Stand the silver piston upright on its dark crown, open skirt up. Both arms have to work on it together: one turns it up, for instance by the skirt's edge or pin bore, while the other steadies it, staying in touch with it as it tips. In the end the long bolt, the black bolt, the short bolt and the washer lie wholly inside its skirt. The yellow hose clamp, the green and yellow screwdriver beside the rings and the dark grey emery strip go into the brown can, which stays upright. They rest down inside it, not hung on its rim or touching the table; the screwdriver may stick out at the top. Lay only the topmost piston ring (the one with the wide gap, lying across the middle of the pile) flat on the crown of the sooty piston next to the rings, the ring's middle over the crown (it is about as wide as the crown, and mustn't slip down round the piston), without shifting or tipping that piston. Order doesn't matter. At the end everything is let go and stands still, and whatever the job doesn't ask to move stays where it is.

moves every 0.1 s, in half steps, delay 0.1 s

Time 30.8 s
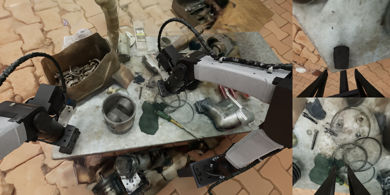C560 R539642336493598516596502529027 L447643285502600509598500479063

R508504493497502497500
R508504493
R505504495
R505504497
R505504497
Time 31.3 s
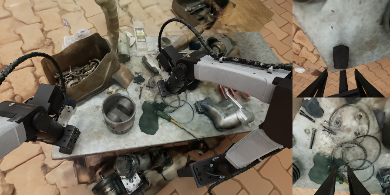C560 R540642336494599515596501528027 L447643285503600509598499480063

R503504497
R502504498
R502504498
R502504498
R502504498
R503504497
R500502498
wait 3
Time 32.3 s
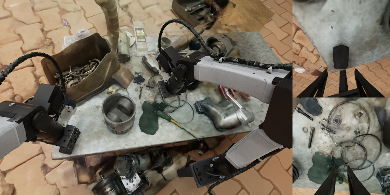C560 R540642335495599514596501528027 L447643285503600509598499480063

R500504502 L500506500
R499510504 L500512500
R500514502 L500514500
R498518502500498500495 L500520500
R497520503500496500495 L500524500
R497518505 L501526496
R496518507 L499528494
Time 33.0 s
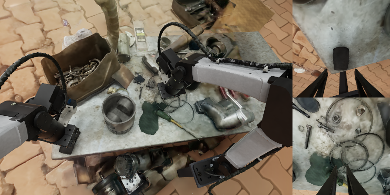C560 R541645335496599514596500528023 L447643286503600509598499480063

R494518507 L500528492
R497516505 L499528494
R497518505 L500528492
R496518507 L499528494
R496518507 L499528494
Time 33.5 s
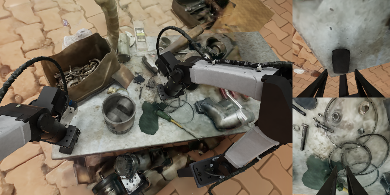C560 R541648335496599513596500529023 L447647286503600509598499480063

R496518507 L499528494
R496518507 L500528492
R496516507 L500528492
R496518507 L499528494
R498518508 L499528494
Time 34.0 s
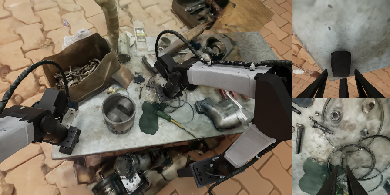C560 R540651335496599513596500529023 L447650286503600509598499480063

R498518508 L500528492
R497516505 L500528492
R497514505 L500528492
R497514505 L500522492
R497514505 L500518492
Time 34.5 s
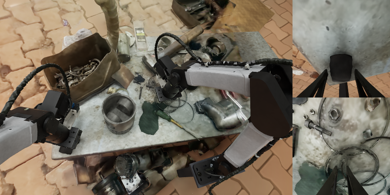C560 R540654336496599513596500529023 L447653286503600509598499480063

R497514505 L500514492
R497518505 L500514490
R496520507 L499514487
R500500500500500500500 L500500500500500500500
L500500500
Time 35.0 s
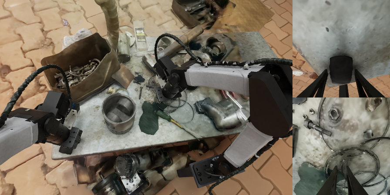C560 R540655336496599514596500529022 L447654287503599510598499480063

R500498500
L501498504
R500496500 L501498504
R500494500 L501498504
R500492502 L501498504
R500488502 L501498504
R500488502 L499498504
R500488502
R500488502 L500502498
R500488502 L499506494
R500488502 L499506494
R500488502 L500506492
R498488502 L500506492
R497490503 L500504492
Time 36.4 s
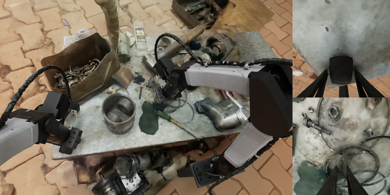C560 R541654335496599513596500529022 L447654287503599510598499480063

R494490507 L498504489
R494492507 L498506489
R495496505 L500504492
R497498503
L500500500
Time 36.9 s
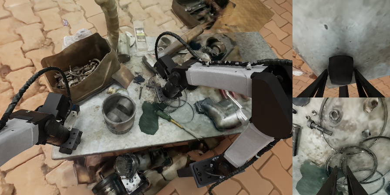C560 R540653336496599513596500529022 L447655286503600510598499480063

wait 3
R498500502502500500483 L500500500500500500478
R500500502500500500483 L500500500500500500478
R500500500500500500494 L500500500500500500487
L500500500500500500494
L500500500500500500494
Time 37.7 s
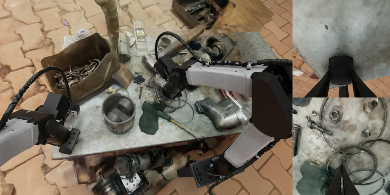C560 R540653336496599513596500529005 L447655286503599510598499480047

L500500500500500500494
R500502500500500500506 L500500500500500500504
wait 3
L500474500
L500448500
L502420502502504500500
L504398511504506499500
L507394516504512499500
L512400513500518500500
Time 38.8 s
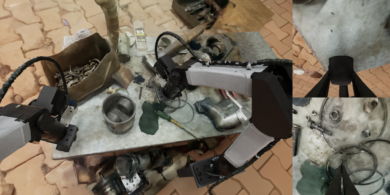C560 R540653336496599513596500529005 L447644288503599512598499480047

L514408511498524502500
L520414523500526502500
L528420532500526502500
L532428542497528503500
L523456525495520503500
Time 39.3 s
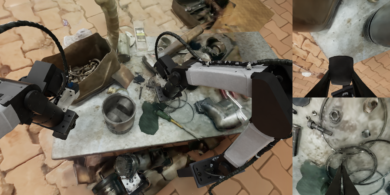C560 R540653336496599514596500529005 L450628293504599515596500471047

L515464534495520503500
L507462542495522503500
L510452568499524504500
L508464551500520502500
L500468547500522502500
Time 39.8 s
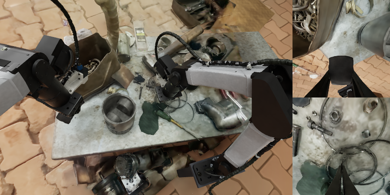C560 R540653336496599514596500529005 L454620304505599514592501460047

L493470552498524502500
L491464574500526502500
L490474555500520502500
L489478551498520502500
L485476550496522501500
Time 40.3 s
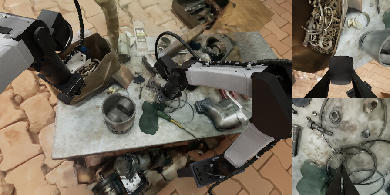C560 R540653336496599514596500529005 L454613318505599515586503449047

L481470572500526502500
L485482550500520502500
R499486496 L484490546502522500500
R497472493 L483492550504524501500
R496460491 L480488574513526499500
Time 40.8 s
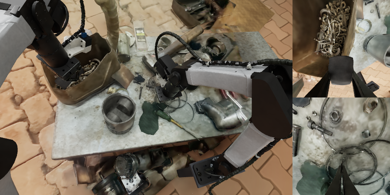C560 R540653336496599514596500529005 L451609330506598517580505441047

R495434493 L482500557509526486500
R491414492502502498500 L488512528500526471500
R490400490503504497500 L496514509497526458500
R495398485502506492500 L506512509498524451500
R504428482500506492500 L515506507502520462500
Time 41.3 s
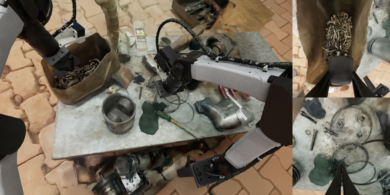C560 R538641336495599516596501528005 L446610339520596519574498433047

R510430480498506489500 L520504510504520460500
R513424478499508487500 L522506513505522456500
R510434484500506490500 L520510510504518462500
R508422490502506492500 L511524515502518460500
R515418489500506490500 L511528517505522458500
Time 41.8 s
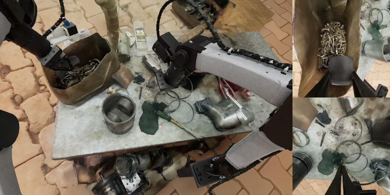C560 R537628336498598517597497526005 L446611340543589518567482428047

R514432491500506490500 L513526515504520464500
R515430495500506490500 L513522517506512489500
R522432492497506487500 L513506515508506512500
R520446494497506487500 L510492512509504514500
R531464519497506487500 L507488514511502527500
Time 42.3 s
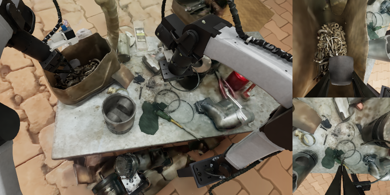C560 R537614336500598520597495523005 L446618343553584514561475425047

R547488537494506482500 L501486516513496537500
R542498533493504484500 L495482515512496531500
R545496546497504485500 L495476515513494535500
R546492551499502487500 L488474516514492542500
R532494540498498489500 L489470514513492535500
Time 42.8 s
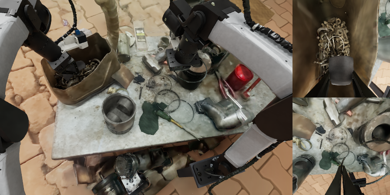C560 R543608344505598521598491518005 L448621344536592514563487424047

R541500549499500487500 L488466516516492538500
R544504552497500487500 L488464518518490541500
R534504544498498489500 L488462518517492534500
R539512549499498487500 L489484514509494524500
R539516549499498487500 L487504512503496515500
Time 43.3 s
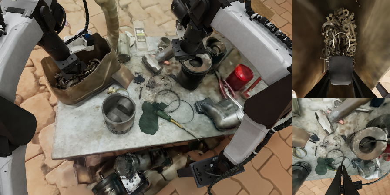C560 R550607355508597522598488515005 L448621345514597517566503425047

R531514545498498489500 L489508512502498509500
R526522540498498491500 L491526512499498506500
R524524532498498491500 L493540513495500505500
R520524531499498494500 L496550511493500505500
R513518525 L496546509493500503500
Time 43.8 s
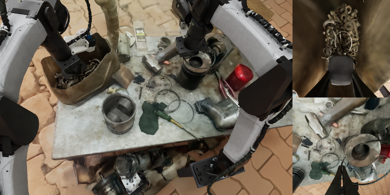C560 R555610362512597521598485514005 L447623346510598517567506426047

R510518521 L498538510
R505520515 L498532510
R505524513 L498532508
R508528512 L498526510
R508528510497498495500 L498516512
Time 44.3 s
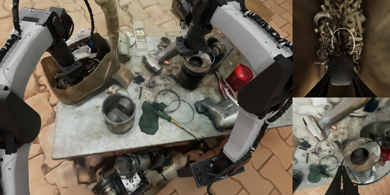C560 R556612364512597522598485515005 L447631346509599512567503425047

R508528510 L499510514506500501500
R507530508497498495500 L498506512506500501500
R507526506497498495500 L498502510
R505520505 L498496508
R505514505 L498490508506500501515
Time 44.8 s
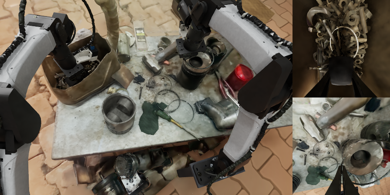C560 R557615365512597522598484515005 L447635346509599512567503425047

R505514503 L498488508506500501515
R505514503 L498488508506500501510
R505514503497500495500 L499486506
R506514501 L499488506
R504512501 L499486504
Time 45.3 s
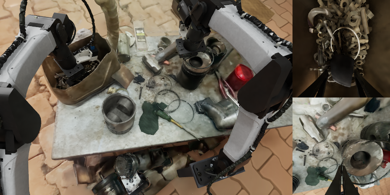C560 R557615366513597522598484515005 L447635347509599513567504426061

R502506500 L500488502
L500488502
L500488502
L500490502
L500494502
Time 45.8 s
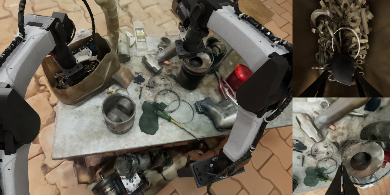C560 R558617366514597521597483515005 L447634347509599514567505426061

hold
hold
R500500498 L500472500
R500502498 L500448498
R500504498 L499428496506504499500
R500504498 L499436485504508501500
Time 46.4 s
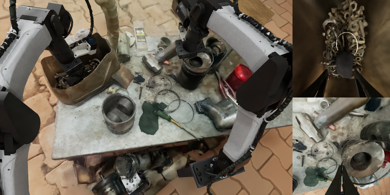C560 R558617366514597521597483515005 L447625349509597521567509426061

R500504500 L511450470502516502500
L521436470507524504500
R500502502 L528424473514528503500
L549438470510530502496
R502502500 L569462465503532503500
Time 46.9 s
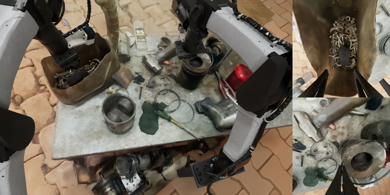C560 R558618366514597520597482515005 L448610346510596528560517422060

L579482464497534503500
R502502500 L586502461493534505500
L584510461491532506500
L582510462492532507500
R500496502 L553510470493522505500
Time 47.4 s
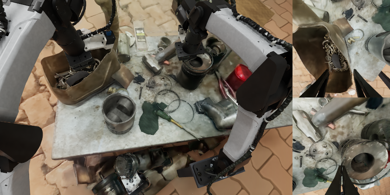C560 R558619366515597520597482515005 L465605340513596526543518412058

R500496500 L553512472495522505494
R500498500 L560514470494524507494
L571516466494528507500
R500494500 L557516471494522507500
R500492500 L559520472495522505500
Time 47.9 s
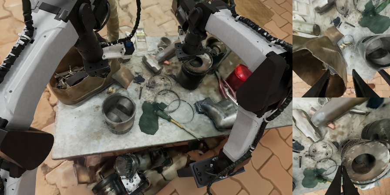C560 R558620366515597520597482515005 L479605334515596523529518406053

R500494500 L561522472496524507500
R500492500 L570524470496526507500
R500492500 L552524478497520505500
R500492498 L560526476497522505500
R500494498 L562530476497524505500
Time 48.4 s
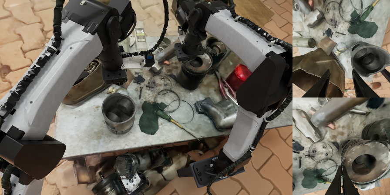C560 R558620366515597520597482515005 L492605328516596521514519403053

R500494500 L573534475499526506500
L559534484499522506500
R498500502 L565540483499524506500
L566548485499524506500
R498502502 L575556483498526508500
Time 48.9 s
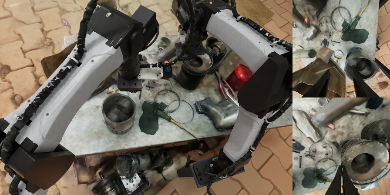C560 R558619366514597521597482515005 L504605323518596521502521402053

L559556492498520508500
L564568489496522509500
R498502500 L566570489498524508500
R500504500 L574576487498528508500
R500504498 L557570494498520508500
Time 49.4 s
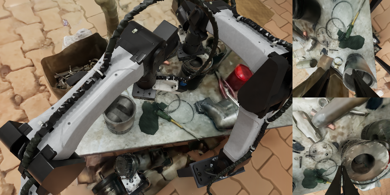C560 R558619366514597521597483515005 L516609318520596521487523404053

R500504498 L560584488496522509500
R500504498 L560592488496524511500
R500502500 L566604485495528513500
R500502500 L549594490495522513500
R500504500 L550596488496524511500
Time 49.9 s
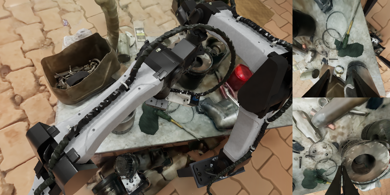C560 R558620366514597521597483515005 L528617314520596519473524407053

R500504498 L547588492500524508500
L549594490500524508500
L543598491498522508500
L539594492498520508500
R498500500 L528590496496518507500
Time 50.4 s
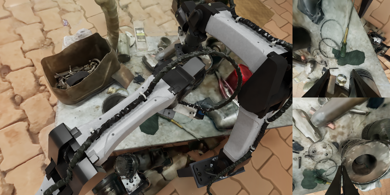C560 R558621366514597521597482515005 L536625311521596518461525412053

L518586500496516507500
L515584499496514507500
L513580495494512509500
L514574493494512507500
L514572493494512507500
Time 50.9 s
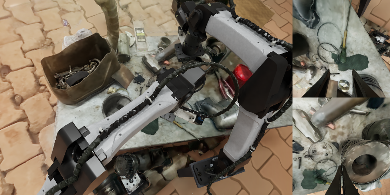C560 R558621366514597521597482515005 L539630311521596518455526415053

L510574492494510507500
L508572491494510509500
L506566491494508509500
L506558493494506507500
L504558493492506509500
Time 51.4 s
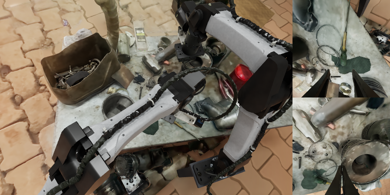C560 R558620366514597521597483515005 L541633311522596519452527417053

L500558492492504509500
L500558492492504509500
L500550492492504507500
L499534494495504505500
L501514496
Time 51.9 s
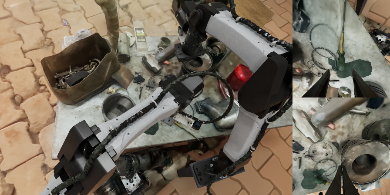C560 R558620366514597521597483515005 L541639311519597516450524417053

hold
L502496498
L502496498
hold
hold
hold
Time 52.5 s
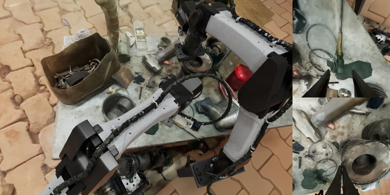C560 R558620366514597521597483515005 L541641310519597515449523417053

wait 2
R500500500500500500514 L513508499500500500491
R500500500500500500507 L527518500500502498491
R500486500 L526530501500502500494
R500472500 L520540502
R497452505 L511540506
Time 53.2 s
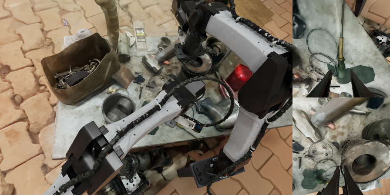C560 R558620366514597521597483515012 L544643310520597515448523418044

R494444511 L510532512
R494454509 L510522512
R497484503491500496500 L506522509
R498508500485500493500 L504520509
R498514500485500493500 L503520507
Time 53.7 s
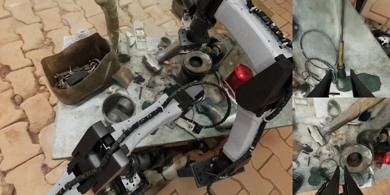C560 R557606369511595528598485514012 L546648311519597515447523418043

R498510502489500496500 L499524504
R498508502491500496500 L499524504
R495508503493500496500 L499522504
R495510505493500496500 L497522503
R495514503493500496500 L497520503
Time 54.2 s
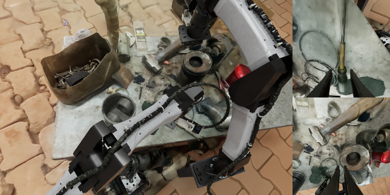C560 R556603370511595527598484514012 L546651311520597515447523418043

R496520501491500496500 L497516503
R496522499491500496500 L496516501
R496524501491500496500 L496516501
R496526501493500496500 L496514501
R495524503493500496500 L496514501
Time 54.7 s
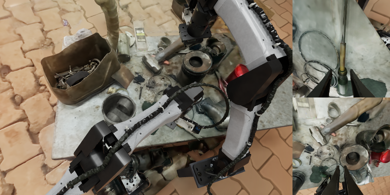C560 R556602370512596527598484514012 L547651311520597515447524418043

R495524503493500496500 L496512501
R496522501493500496500 L496510501
R498514500 L496506501
L496504499
R500496500
